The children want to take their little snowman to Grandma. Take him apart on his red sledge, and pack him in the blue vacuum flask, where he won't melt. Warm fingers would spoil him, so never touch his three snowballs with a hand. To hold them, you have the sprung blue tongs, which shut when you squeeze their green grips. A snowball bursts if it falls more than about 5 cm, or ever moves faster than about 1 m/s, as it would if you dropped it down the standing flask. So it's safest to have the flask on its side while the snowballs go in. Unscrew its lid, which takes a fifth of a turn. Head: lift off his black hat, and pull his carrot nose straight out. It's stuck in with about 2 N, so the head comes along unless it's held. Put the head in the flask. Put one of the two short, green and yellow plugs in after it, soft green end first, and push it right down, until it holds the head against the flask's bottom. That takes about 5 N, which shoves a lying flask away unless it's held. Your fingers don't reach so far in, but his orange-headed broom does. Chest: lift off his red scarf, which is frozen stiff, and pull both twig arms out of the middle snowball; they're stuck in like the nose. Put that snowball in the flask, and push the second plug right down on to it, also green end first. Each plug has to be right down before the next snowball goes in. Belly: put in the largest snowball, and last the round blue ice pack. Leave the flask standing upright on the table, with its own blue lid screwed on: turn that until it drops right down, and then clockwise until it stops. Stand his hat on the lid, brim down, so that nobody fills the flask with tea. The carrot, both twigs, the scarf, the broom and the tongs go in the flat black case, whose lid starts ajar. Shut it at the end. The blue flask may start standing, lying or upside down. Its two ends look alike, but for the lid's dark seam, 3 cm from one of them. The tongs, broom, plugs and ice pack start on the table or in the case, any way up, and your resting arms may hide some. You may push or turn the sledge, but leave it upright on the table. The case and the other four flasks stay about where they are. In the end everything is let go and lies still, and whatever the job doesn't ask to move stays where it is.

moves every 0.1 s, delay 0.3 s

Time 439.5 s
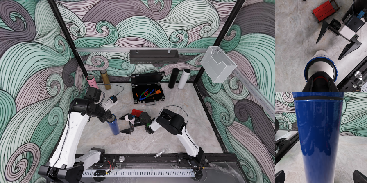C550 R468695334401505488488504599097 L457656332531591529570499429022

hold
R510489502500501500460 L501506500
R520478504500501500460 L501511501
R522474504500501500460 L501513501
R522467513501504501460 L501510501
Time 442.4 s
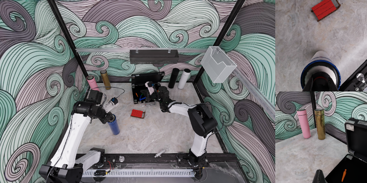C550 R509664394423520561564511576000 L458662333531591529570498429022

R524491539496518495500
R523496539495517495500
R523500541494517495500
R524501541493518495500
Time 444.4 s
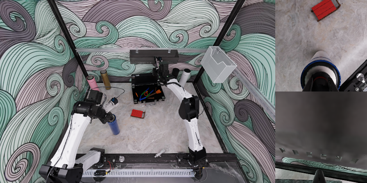C550 R540653447488537592599502512000 L458662333531591529570498429022

R500545490490501496500
R500552478486500495500
R503554464484500495500
R506556454481501494500
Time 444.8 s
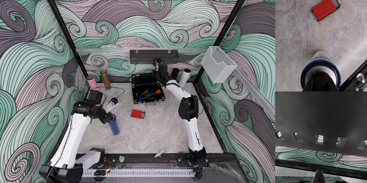C550 R541657448490537592599502510000 L458662333531591529570498429022

R507555452481501494500
R507553452482501495500
R507552452484501496500
R506547453486502496500
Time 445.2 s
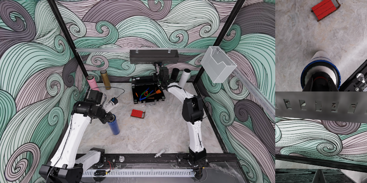C550 R542661437489541591599502511000 L458662333531591529570498429022

R505548458487502497500
R504546463488502497500
R503539468491501498500
R502534472493501499500
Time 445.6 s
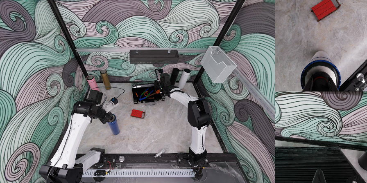C550 R545673423491552585599501510000 L458662333531591529570498429022

R500528477495501499500
R499522482496500500500
R497510488
R497509491498500500500
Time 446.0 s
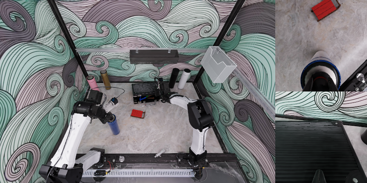C550 R547690414493563577600500509000 L458662333531591529570498429022

R496509492498500500500
R495511492497500500500
R495514491497499499500
R496515491496499499500
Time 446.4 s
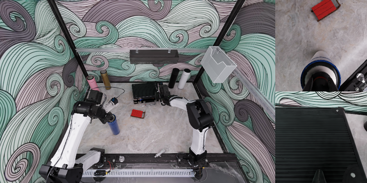C550 R548695411494565575600500508000 L458662333531591529570498429022

R496515492496499499500
R495516494497499499500
R495517495497499499500
R495520495497499499500
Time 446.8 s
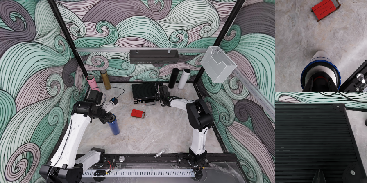C550 R548697410494566574600500508000 L458662333531591529570498429022

R495520495497499499500
R495518495497499499500
R495514495498499499500
R495511496
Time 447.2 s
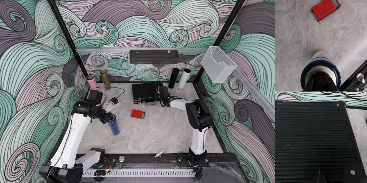C550 R548699409494567574600501508000 L458662333531591529570498429022

R495511496
R495510496498498499500
R495510496498498499500
R495510496498499499500
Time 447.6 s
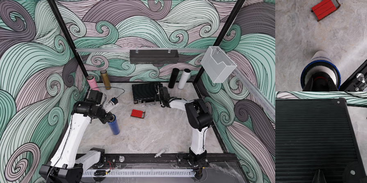C550 R548700409494567574600501508000 L458662333531591529570498429022

R496508497
R498505498
R500504498
R501504498
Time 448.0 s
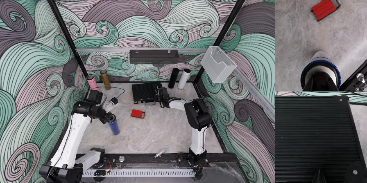C550 R546702409493567574600501509000 L458662333531591529570498429022

R501504498
R501504498
R501504498
R501504498
R501504498
R501504498
R501504498
R501504498
R501504499
R501504499
R501504499
R501504499
R501503499
R501503499
R502489495498500499540 L500500500500500500529
R503475491498500499540 L500500500500500500529
R502465488498499499540 L500500500500500500518
R500452485499498500531
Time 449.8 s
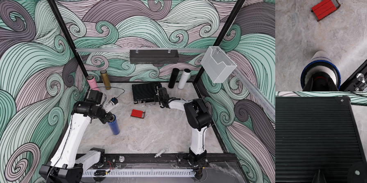C550 R547702409494567574600500508013 L458662333531591529570498429031

R499440485502498502524
R497437483504496503509
R497435483506494504500
R499436483508494504500
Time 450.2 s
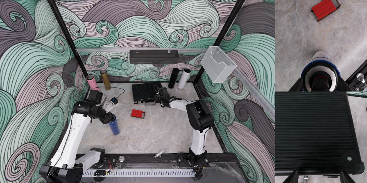C550 R549701402497575566600496509069 L458662333531591529570498429049

R502440482508496504500
R504446484508497503500 L498488496498501499500
R504450487509498503500 L495476492495502499500
R502457494509498503500 L492465488499500497500
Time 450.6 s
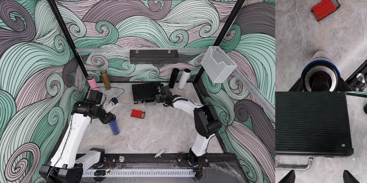C550 R550690395494576564599498512069 L458662333531591529570498429049

R500463499509498503500 L490462484503498496500
R498466504510498503500 L493475482502498496500
R497467505510498503500 L490484484503495495500
R497466506511498504500 L486490489504491494500
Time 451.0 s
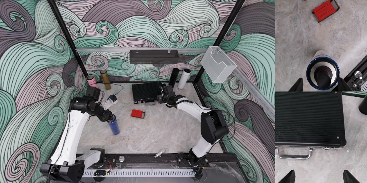C550 R551686391494577563599498512069 L455654333532590529571498430049

R497465506511498504500 L488493493504492495500
R497468507511499504500 L491494494504494495500
R498475507509499503500 L493494496504495495500
R498486506505500502500 L492494497504494496500
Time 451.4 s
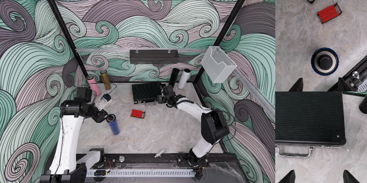C550 R551684390493577564599498513069 L450650329532587537578498437049

R499496504 L493494497504495497500
R500499502 L496494497504497497500
R500499502 L495495498504497497500
R500500503 L495495499504497497500
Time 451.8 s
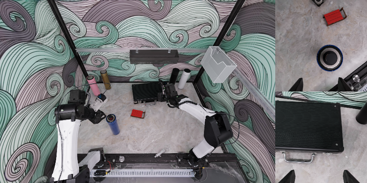C550 R550678391490571569599500514069 L448648329532585543582498442049

R500500503 L495495499504497497500
R500499503 L497495499503498498500
R500500503 L499496499503499498500
R500500502 L501497499
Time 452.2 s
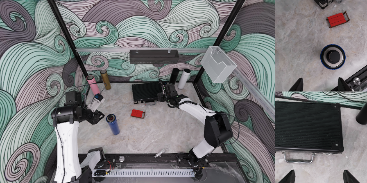C550 R550678391490571569599500514069 L445647328531583547585498447049

R501503501 L501498499
R501504500 L502498500
R500504500 L501499500
R500502499
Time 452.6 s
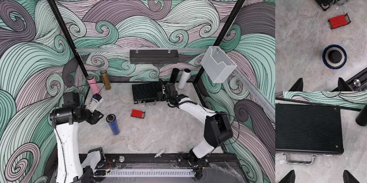C550 R550677392490571570599500514069 L445646328531582548585498448049

hold
hold
hold
hold
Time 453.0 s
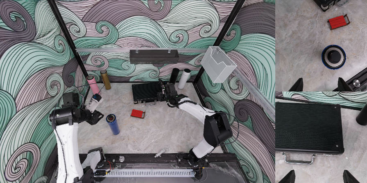C550 R550678392490571570599500514069 L445646328532581549585498448049

hold
hold
hold
hold
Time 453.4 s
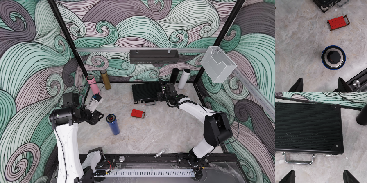C550 R550678392490571570599500514069 L445646328532581549585498447049

hold
hold
hold
hold
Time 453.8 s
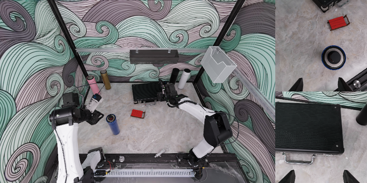C550 R550678392490571570599500514069 L445646328532581549585498447049

hold
hold
hold
hold
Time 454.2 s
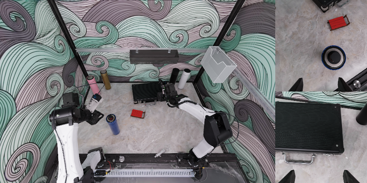C550 R550678392490571569599500514069 L445646328532581549585498447049

done
